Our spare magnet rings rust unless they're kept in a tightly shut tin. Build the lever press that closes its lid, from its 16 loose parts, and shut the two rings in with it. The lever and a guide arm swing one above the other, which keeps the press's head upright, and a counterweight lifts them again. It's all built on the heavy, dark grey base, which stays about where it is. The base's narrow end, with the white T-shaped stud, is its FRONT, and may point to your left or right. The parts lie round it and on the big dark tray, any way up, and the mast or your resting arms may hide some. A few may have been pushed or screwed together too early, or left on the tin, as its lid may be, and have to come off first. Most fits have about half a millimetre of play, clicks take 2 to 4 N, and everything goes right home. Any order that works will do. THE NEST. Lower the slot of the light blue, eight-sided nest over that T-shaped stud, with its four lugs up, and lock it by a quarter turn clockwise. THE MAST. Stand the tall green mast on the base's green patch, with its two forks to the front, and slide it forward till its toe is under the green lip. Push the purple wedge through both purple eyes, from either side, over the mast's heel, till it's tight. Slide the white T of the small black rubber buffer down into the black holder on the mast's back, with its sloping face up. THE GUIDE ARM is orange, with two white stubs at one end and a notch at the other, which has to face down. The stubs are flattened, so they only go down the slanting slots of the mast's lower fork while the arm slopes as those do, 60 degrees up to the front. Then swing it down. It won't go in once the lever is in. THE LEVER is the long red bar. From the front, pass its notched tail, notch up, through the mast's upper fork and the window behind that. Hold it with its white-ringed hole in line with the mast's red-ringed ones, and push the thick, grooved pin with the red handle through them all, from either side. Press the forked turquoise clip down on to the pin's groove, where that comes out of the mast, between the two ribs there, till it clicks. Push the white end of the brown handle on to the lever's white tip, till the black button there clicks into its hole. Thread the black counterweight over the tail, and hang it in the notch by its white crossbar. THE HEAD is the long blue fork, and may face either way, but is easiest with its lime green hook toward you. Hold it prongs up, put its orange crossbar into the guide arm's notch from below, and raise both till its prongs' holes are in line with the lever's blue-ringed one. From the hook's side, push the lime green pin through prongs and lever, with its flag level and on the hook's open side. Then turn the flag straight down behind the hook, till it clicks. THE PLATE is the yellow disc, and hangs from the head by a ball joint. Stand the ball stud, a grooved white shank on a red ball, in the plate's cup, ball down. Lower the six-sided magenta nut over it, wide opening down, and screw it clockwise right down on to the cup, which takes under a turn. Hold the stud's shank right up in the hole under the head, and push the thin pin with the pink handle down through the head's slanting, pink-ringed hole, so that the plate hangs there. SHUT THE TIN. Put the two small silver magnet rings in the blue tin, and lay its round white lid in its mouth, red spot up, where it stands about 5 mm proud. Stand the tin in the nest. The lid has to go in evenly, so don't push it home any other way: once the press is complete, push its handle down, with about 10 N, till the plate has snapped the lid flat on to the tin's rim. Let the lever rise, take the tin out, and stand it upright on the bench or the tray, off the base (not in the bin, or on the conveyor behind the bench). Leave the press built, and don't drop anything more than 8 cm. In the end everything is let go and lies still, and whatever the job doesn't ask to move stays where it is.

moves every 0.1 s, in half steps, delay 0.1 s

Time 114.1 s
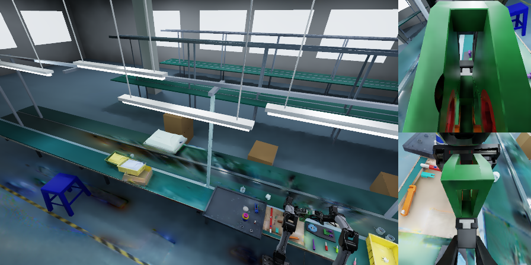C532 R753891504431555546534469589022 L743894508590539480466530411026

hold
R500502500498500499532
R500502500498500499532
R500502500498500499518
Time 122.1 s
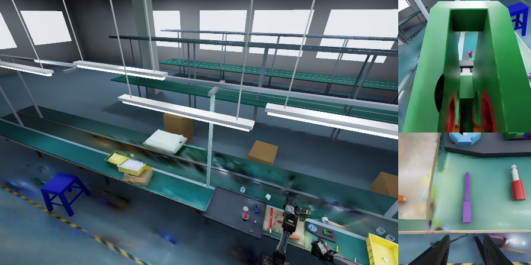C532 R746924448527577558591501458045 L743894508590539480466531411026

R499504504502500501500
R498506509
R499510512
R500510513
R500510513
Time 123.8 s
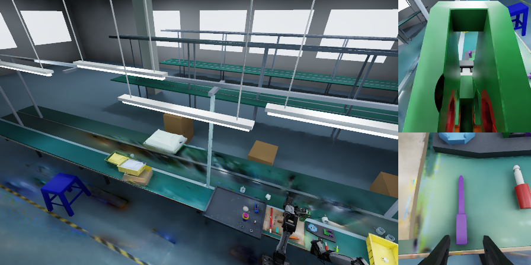C532 R750931453531575558589499454045 L743894508590539480466531411026

R490514510498492506500
R490512507498492506500
R486506505498492506500
R486504505499492504500
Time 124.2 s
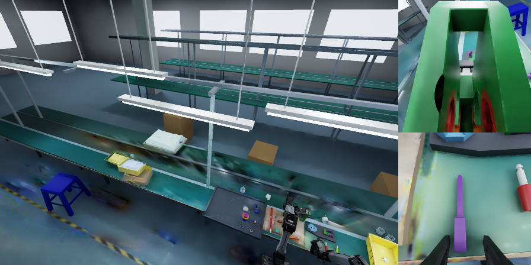C532 R751932454531575558588499453045 L743894508590539480466531411026

R485504504499492504500
R485504504499492504500
R486504502498492506500
R489504502496494505500
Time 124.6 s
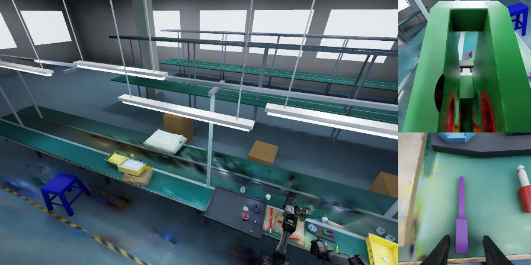C532 R750932454530575558589500454045 L743894508590539480466531411026

R490502500498494503500
R494500501
hold
hold
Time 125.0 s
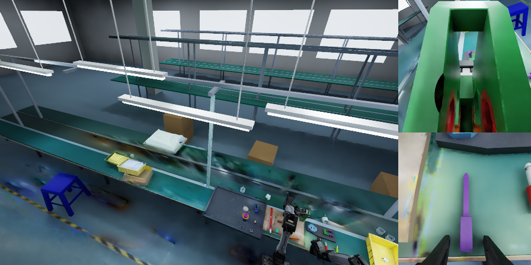C532 R749933454527577558590501457045 L743894508590539480466531411026

hold
hold
R502498501500502500460
R502498501500502500460
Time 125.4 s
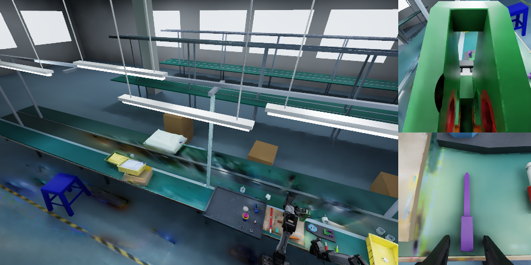C532 R749933454527577558590501457035 L743894508590539480466531411026

R502498501500502500476
R502498501500502500487
R502498501500502500487
R502498501500502500487
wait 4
R501494498
R501492496498500499490
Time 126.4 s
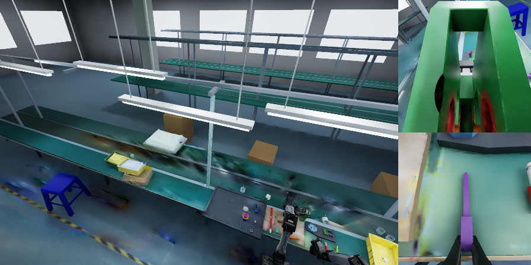C532 R749933454527577558590501457013 L743894508590539480466531411026

R501486496
R501482498
R501480498
R500480497
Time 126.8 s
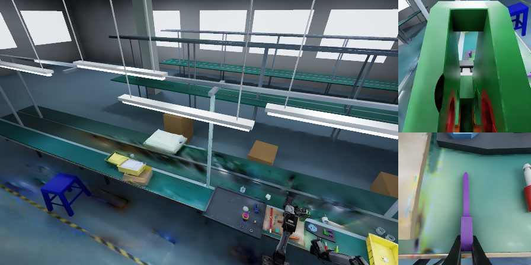C532 R749931454527577557590500457013 L743894508590539480466531411026

R508472499500504500490
R515464503500506500490
R533446509507518500490
R546438512509524502490
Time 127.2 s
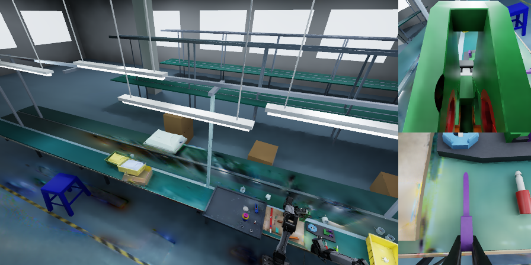C532 R750927455529577558589501454013 L743894508590539480466531411026

R538452506507520500490
R543458502510526503490
R550460500512534504490
R559456504518542506490
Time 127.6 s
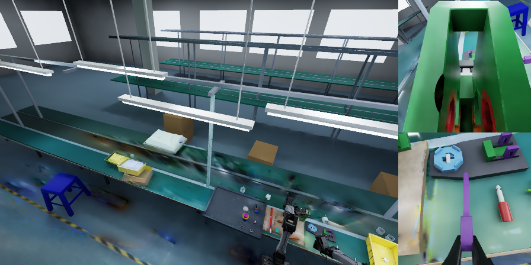C532 R757919457534574557583505444013 L743894508590539480466531411026

R558450508524546508490
R557456510526546509490 L511480498
R557460510526548509490 L524458498498500503490
R552464511524544508490 L550448497495502504490
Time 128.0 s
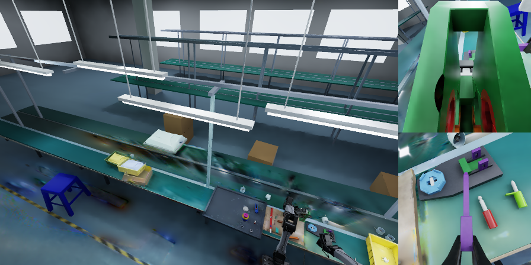C532 R766914458543571555567515428013 L743893509590539480467530411026

R545470513522540507490 L575442493492502504490
R540476512519536504490 L581460485486504505490
R542476514520536503490 L583492482478502509490
R544472518523536502490 L582516486475498514490
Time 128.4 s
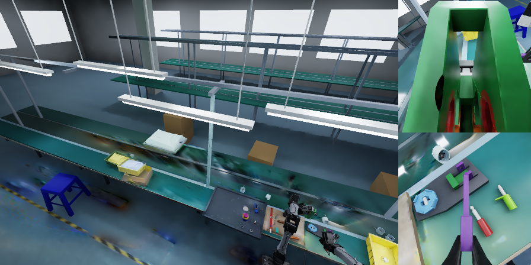C532 R772911459550570551552523417013 L754881507590538478464533412026

R546468522524536501490 L581522488474496515490
R547466524524534501490 L585516483478496513490
R547464524526534499490 L587510480479498512490
R546466522524532498490 L585508479482496511490
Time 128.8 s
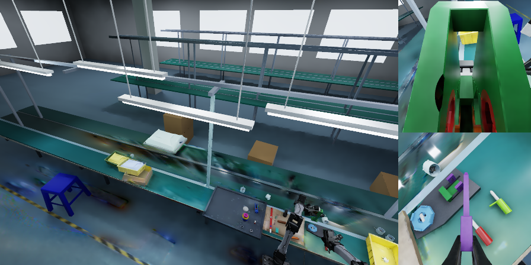C532 R778910460556569546537529412013 L767882503588539473462522410026

R543468519522530497490 L585512476482496511490
R544470518521528495490 L583516472482496511490
R543470516519528494490 L583516472482496511490
R545470516519528494490 L583518469483496510490
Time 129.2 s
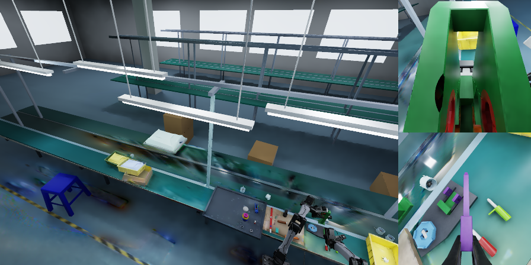C532 R783908461562567541524534409013 L780881497586540469460515409026

R543470516518526493490 L578520468484496508490
R539472514518522493490 L566522474487494508490
R533472512516520492490 L557526480491494506490
R530474510515518493490 L551524488495494504490
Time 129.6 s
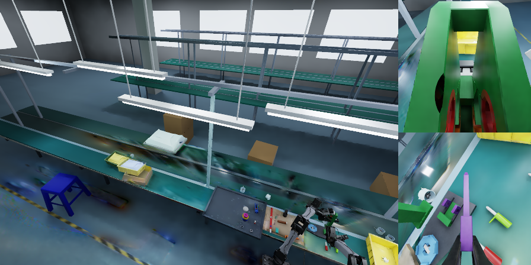C532 R788906462566565537515537408013 L790883490584540464459505409026

R527474510513516492490 L546522494
R523478509510512493490 L538514503
R516482509510508493490 L532516507502496497490
R513484510509506494490 L530516507504496495490
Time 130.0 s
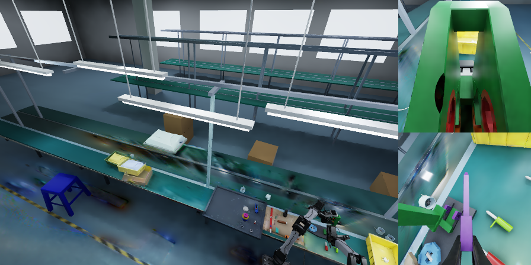C532 R791905462568564535510539409013 L794885487583542463460500408026

R511484508508506493490 L530520507504498495490
R511484508508506493490 L529522504505498496490
R511484508508506493490 L526528502
R508486509508504493490 L523530502
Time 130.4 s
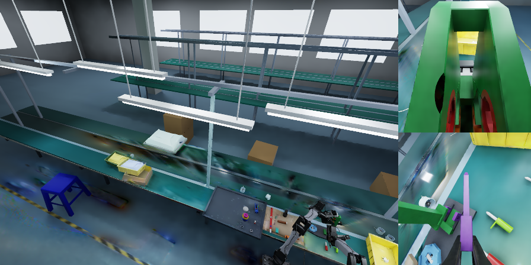C532 R791904462569563535509540409013 L796886486584541463460499408026

R505488506505502496490 L521532505504498498490
R502494504 L518534506
L515536506
L514536505
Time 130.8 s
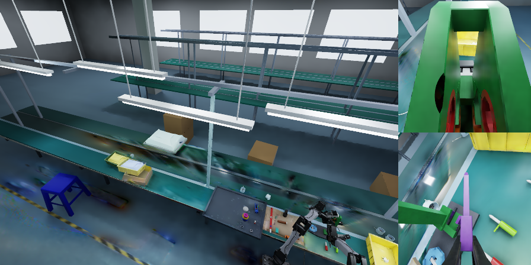C532 R792903463571561535509542410013 L797886486584540464460501408026

L514536505
L514538505
L512532504
L506522502
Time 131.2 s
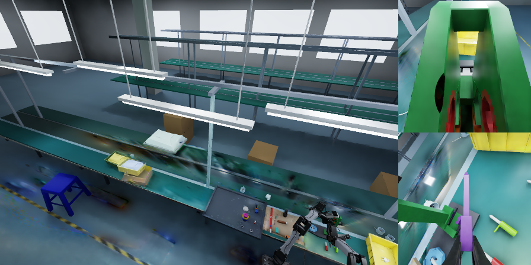C532 R792903463571561535509542410013 L798889486584541464460501408026

L503504502
L502492501
L502490501
L500492500
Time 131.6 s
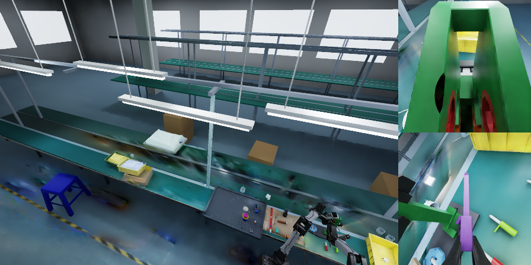C532 R792903463571561535509542410013 L798892487584541465461501408026

L500492500
L500492500
L500492500
L500492500
L500492500
L500492500
L500498500
L500504500
L501506498
L501508498
L501510498499502502490
L501512496
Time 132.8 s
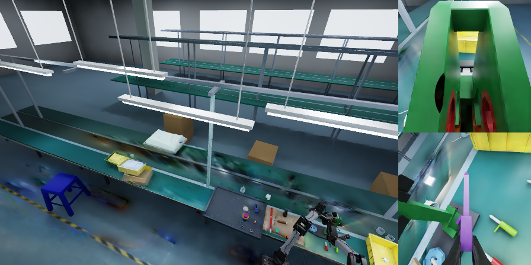C532 R792903463571561535509542410013 L799892487584541465461501408026

L501514496
L501516496
L502518497
L502520497
L502522497
L502524497
L502524497
L502526497500502503490
L502526497
L502528497
L502530497
L501530498499502504490
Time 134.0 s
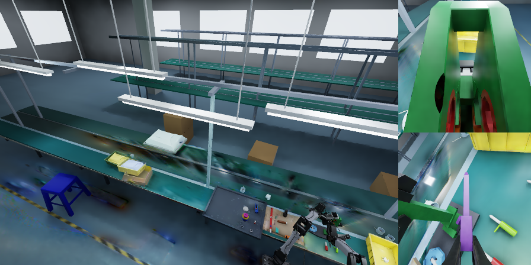C532 R792903463571561535509542410014 L799892486584541465461501408026

L501530498
L501528498
L501524498
L501518498
L501518498
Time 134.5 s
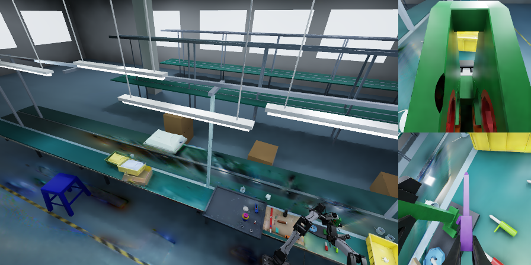C532 R792903463571561535509542410014 L799894486584542464461500408026

L501516498
L500510500
hold
hold
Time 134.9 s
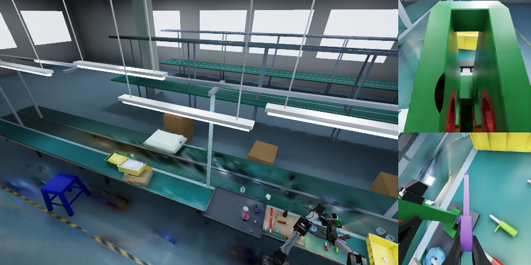C532 R792903463571561536509543410014 L799897486583543464460499408026

L500496500
L500496500
L500496500
hold
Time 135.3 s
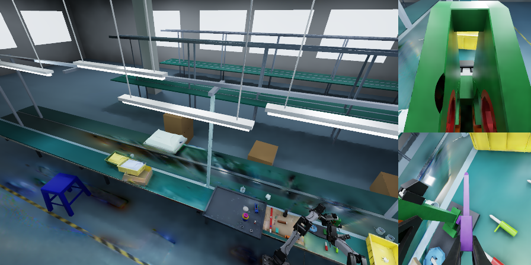C532 R792903463571561536509543410014 L799897486583543464460500408026

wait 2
L502502501
L502506501503500500490
L502512501
L502516501
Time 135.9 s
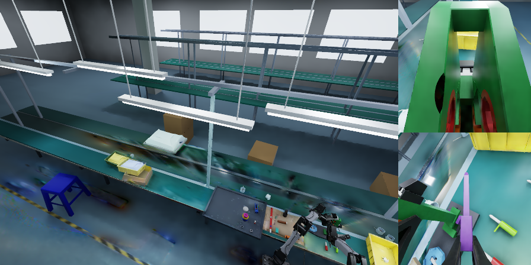C532 R792903463571561535509542410014 L799896486583543464460500408026

L502522501
L502528501
L502528501
L502530501
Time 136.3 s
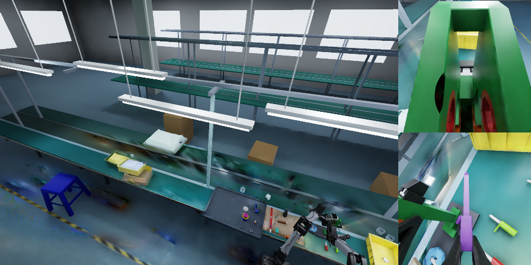C532 R792903463571561535509542410014 L799897486583543464460501408026

L500534500
L500536500
L499534502
L499528502
